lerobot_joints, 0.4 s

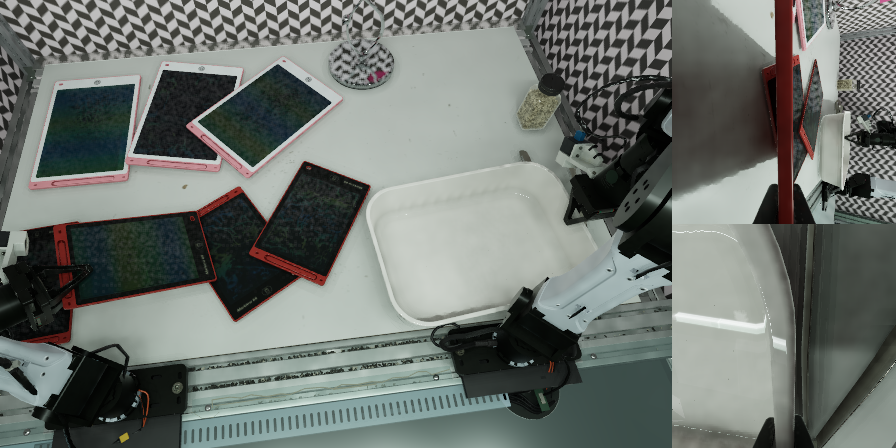R joints -44 92 59 -64 -6 -49, 184 -451 62, -2 17 -99, 9 -98 -17, 8. L joints 63 100 40 -77 54 63, 175 344 85, 53 -76 -37, 7 -40 91, 5. Camera -109 -5 704, 46 -6 -89, -13 -99 0
{"right_j1.pos": -43.5, "right_j2.pos": 91.6, "right_j3.pos": 59.1, "right_j4.pos": -64.3, "right_j5.pos": -6.1, "right_j6.pos": -49.1, "right_grip.pos": 9, "left_j1.pos": 63.3, "left_j2.pos": 100.1, "left_j3.pos": 40.2, "left_j4.pos": -77.3, "left_j5.pos": 54.3, "left_j6.pos": 63.3, "left_grip.pos": 5}

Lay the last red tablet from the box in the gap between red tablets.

{"right_j1.pos": -43.9, "right_j2.pos": 92.0, "right_j3.pos": 59.2, "right_j4.pos": -62.7, "right_j5.pos": -5.8, "right_j6.pos": -46.9, "right_grip.pos": 0, "left_j1.pos": 62.3, "left_j2.pos": 99.1, "left_j3.pos": 37.5, "left_j4.pos": -71.7, "left_j5.pos": 51.7, "left_j6.pos": 60.1, "left_grip.pos": 33}
